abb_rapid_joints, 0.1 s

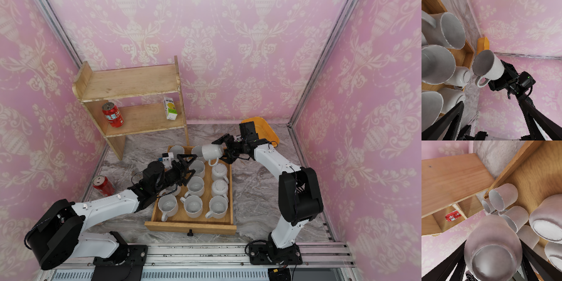R joints 16 99 72 -22 -42 73, 393 -83 188, 30 78 -55, -50 -36 -78, 76. L joints -39 78 34 31 9 -89, 300 21 211, 64 -74 -21, 15 -15 98, 94. Camera -125 -55 890, 63 0 -77, 0 -100 -1
T_ROB_R: MoveAbsJ [15.7,98.6,71.9,-21.5,-42.2,72.7], vmax, fine, tool0;
T_ROB_R: g_MoveTo 75.5;
T_ROB_L: MoveAbsJ [-39.5,77.6,33.6,31.3,9.0,-89.3], vmax, fine, tool0;
T_ROB_L: g_MoveTo 94.1;

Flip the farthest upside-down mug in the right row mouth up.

T_ROB_R: MoveAbsJ [14.1,94.0,62.9,-0.3,-52.2,86.3], vmax, fine, tool0;
T_ROB_R: g_MoveTo 62.3;
T_ROB_L: MoveAbsJ [-38.3,83.1,33.7,45.3,11.3,-93.3], vmax, fine, tool0;
T_ROB_L: g_MoveTo 94.4;
